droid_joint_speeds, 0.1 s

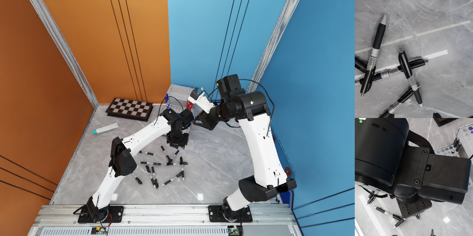R joints 19 89 126 -92 -26 -25, 267 -136 397, 34 58 -74, 80 -59 -9, 27. L joints -50 132 136 -85 9 -38, 287 -74 148, -4 -18 -98, -22 -96 19, 32. Camera -126 -55 878, 65 0 -76, 0 -100 0

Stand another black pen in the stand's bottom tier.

[0.01, 0.05, 0.08, -0.06, 0.02, 0.02, 0.71, -0.11, 0.36, 0.11, 0.03, -0.07, -0.52, 0.66]
